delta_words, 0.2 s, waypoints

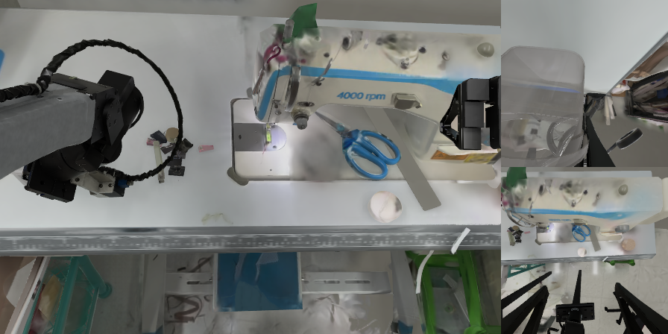R 290 371 285, -1 89 46, 100 0 3, 93. L -276 613 336, -70 70 12, -5 12 -99, 4. Camera 691, 7 86 51, 100 -9 0

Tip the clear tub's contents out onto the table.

L open 16
